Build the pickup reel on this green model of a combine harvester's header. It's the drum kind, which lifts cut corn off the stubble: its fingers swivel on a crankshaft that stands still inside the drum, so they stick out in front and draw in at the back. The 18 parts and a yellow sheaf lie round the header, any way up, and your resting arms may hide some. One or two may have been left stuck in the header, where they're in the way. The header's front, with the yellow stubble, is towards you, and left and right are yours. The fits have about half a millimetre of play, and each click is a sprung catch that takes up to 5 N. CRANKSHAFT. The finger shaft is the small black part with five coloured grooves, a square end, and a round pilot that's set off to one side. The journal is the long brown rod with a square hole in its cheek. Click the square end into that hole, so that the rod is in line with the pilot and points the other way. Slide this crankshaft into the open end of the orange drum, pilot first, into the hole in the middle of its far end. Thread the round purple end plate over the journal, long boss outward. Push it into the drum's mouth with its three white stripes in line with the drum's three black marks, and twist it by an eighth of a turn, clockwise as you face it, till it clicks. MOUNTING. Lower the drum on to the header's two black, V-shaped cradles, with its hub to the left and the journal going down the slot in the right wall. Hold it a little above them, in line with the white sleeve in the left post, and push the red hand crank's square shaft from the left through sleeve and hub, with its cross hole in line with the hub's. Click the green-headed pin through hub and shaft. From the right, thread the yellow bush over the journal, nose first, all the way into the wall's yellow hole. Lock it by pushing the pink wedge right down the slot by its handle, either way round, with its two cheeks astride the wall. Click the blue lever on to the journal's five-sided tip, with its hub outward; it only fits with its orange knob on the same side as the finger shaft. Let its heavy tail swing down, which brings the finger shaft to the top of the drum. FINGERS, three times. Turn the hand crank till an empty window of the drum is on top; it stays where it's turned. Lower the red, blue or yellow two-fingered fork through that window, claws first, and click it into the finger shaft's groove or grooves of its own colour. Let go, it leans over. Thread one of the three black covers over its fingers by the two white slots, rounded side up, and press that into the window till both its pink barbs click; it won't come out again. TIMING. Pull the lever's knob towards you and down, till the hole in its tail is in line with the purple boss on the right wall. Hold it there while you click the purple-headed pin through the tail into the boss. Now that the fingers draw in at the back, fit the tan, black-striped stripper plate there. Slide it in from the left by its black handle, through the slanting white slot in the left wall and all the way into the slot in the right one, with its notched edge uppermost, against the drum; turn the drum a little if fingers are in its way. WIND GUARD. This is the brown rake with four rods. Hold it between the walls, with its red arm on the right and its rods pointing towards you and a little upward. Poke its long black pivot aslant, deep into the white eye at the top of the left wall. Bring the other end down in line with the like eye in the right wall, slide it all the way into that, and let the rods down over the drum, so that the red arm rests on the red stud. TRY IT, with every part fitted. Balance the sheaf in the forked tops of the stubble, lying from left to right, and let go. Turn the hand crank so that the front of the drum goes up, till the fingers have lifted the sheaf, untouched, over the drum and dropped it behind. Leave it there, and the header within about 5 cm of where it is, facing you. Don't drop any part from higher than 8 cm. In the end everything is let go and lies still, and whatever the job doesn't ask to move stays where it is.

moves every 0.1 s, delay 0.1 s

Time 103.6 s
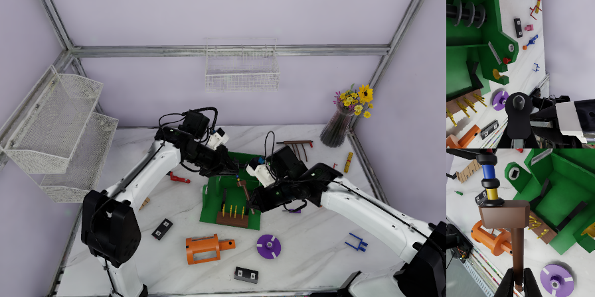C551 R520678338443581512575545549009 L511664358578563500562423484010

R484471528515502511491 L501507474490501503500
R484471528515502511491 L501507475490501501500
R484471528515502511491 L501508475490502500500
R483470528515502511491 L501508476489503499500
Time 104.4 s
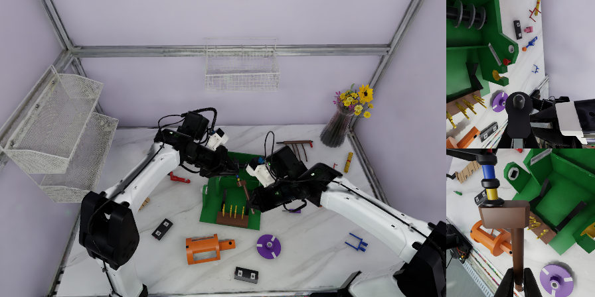C551 R520678338443582512575545549009 L511664358578562502562423484010

R484470528515502511491 L501507477488504503500
R484471527515502511491 L501508478490504503500
R484472527514502511491 L502509477490504502500
R484472527514502511491 L502509477490504502500
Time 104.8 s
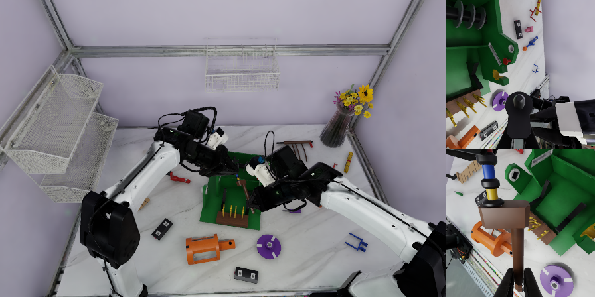C551 R519678338443581512575545549009 L511664358578563502562423484010

R484471527514502511491 L502509477489504502500
R484471527514502511491 L502509477489503502500
R484472527514502511491 L502509477490504502500
R484472527514502511491 L502509477490503502500
R484471527514502511491 L502509477490503502500
R484472527514502511491 L501509477489503502500
R484471527514502511491 L501509477490504502500
R484471527514502511491 L501509477490504502500
R487476523512501509491 L501508481491503502500
R489480519510501508491 L501506485493502502500
R491483517509501506491 L501505487494502501500
R493486514508501505491 L501505490495501501500
R494488513507501504491 L501504491496501501500
R494488513507501504491 L500504491496501501500
R495491511505501503491 L500503493497501501500
R497493509504501503491 L500503495
R498495507504501502491 L500502496498500501500
R499497505503501501491 L500501498499500500500
R499497505 L500502498
R499497505 L500502498
R499497505 L500502498
R499497505 L500502497
R499497505 L500502497
R499497504 L500502497
R499497504 L500502497
R499497504 L500502497
R499497504 L500502497
R499497504 L500502498
R499497504 L500501499500500500500
R499497504 L500501499500500500514
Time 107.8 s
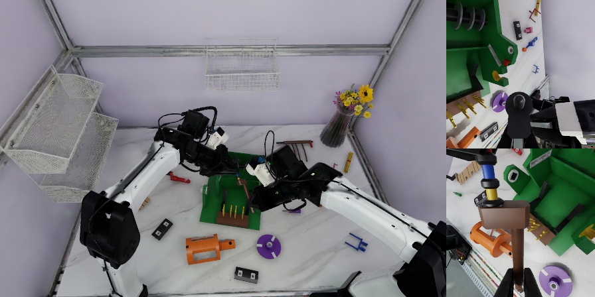C551 R520678339444582513575544549009 L511664358578563502562423483010

R499497504 L500501499499500500512
R499498501 L498502502500499501507
R499500494497498501491 L493502510502497502500
R499500493497498501491 L493502510502497502500
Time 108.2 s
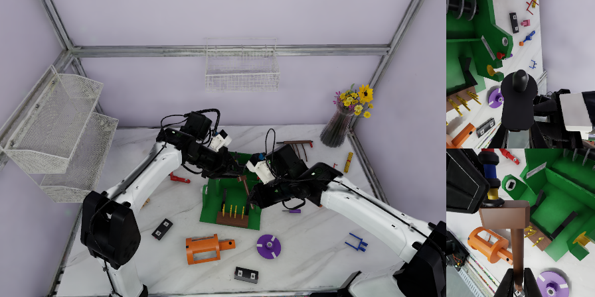C551 R519677342444581518576542550009 L513664355579561498560422484022

R499500494497498501491 L493502510502497502500
R500501494497498500491 L490500510502497502500
R500501494497498500491 L488497510503497502500
R500501494497498500491 L484492509504497502500
R500502493497499500491 L480487512506497501500
R501504493497499499491 L476482513507498501500
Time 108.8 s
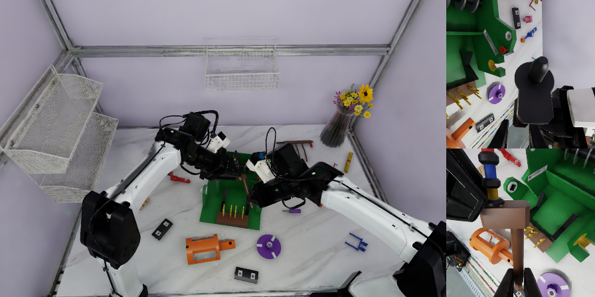C551 R519676342442580518575543550009 L510664354578562495561422488022

R502504494497499499491 L474478511507498501500
R502504494497499498491 L480482509507499501500
R502504495 L487490507506499502500
R502503497 L492495506506499502500
